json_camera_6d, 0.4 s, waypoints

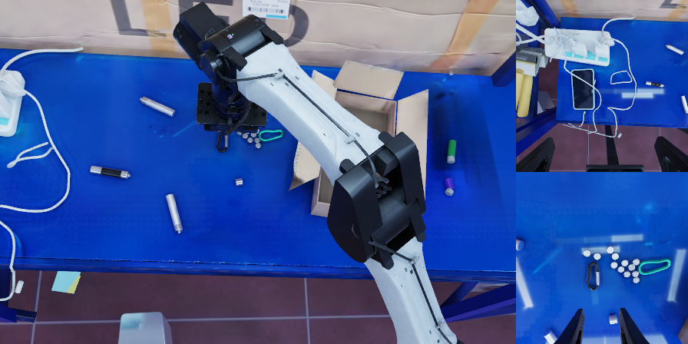R -44 -75 871, -8 28 96, 100 4 7, 34. L -405 -47 587, -9 -7 99, 100 0 9, 95. Camera 853, 8 -37 -92
{"right": {"position": [-0.044, -0.075, 0.871], "rotation": [0.024, -0.958, 0.286, 0.997, 0.044, 0.066], "gripper": 0.034}, "left": {"position": [-0.405, -0.047, 0.587], "rotation": [0.006, -0.997, -0.074, 0.996, -0.001, 0.090], "gripper": 0.095}}

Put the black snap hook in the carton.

{"right": {"position": [-0.058, -0.058, 0.925], "rotation": [0.034, -0.965, 0.261, 0.997, 0.050, 0.058], "gripper": 0.035}, "left": {"position": [-0.405, -0.047, 0.587], "rotation": [0.006, -0.997, -0.075, 0.996, -0.001, 0.090], "gripper": 0.095}}
